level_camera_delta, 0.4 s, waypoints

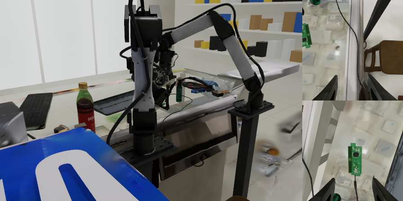R 53 370 1167, -9 97 -23, -84 5 54, 54. L 45 367 992, 49 77 40, 65 -1 -76, 45. Camera 425, 0 33 94, 100 0 0

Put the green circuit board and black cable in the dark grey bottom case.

R488495495499498505499 L507498500501503497499
